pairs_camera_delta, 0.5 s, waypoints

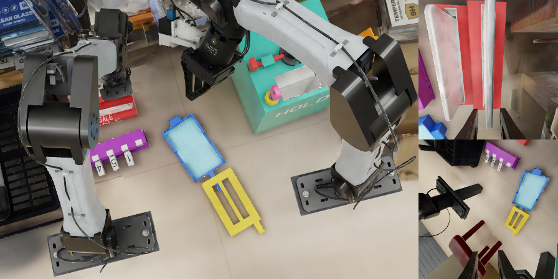R -24 -86 852, -37 63 68, 56 -43 71, 24. L -218 -127 1099, -15 11 98, -26 -96 7, 27. Camera 1157, 0 -17 -99

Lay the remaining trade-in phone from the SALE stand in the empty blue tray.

R: position x=+0 y=+0 z=+0 rotation rx=+0.0 ry=-0.3 rz=-0.3 grip=+1 | L: position x=+0 y=+4 z=+11 rotation rx=-0.1 ry=-0.1 rz=+0.0 grip=-1
